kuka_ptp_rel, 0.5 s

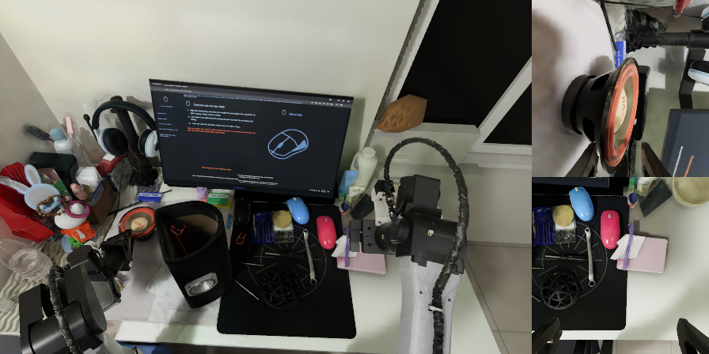R joints -13 76 98 -83 -6 -12, 276 -273 311, 50 0 -87, 1 -100 1, 93. L joints 37 97 26 47 35 -75, 362 386 80, 94 0 -34, 34 -1 94, 36. Camera -52 -37 872, 66 1 -75, 5 -100 2

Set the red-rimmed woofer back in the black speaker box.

L: PTP_REL {A1 3.61, A2 -4.61, A3 -3.59, A4 -2.23, A5 2.99, A6 2.00}
L: GRIP(37.4)
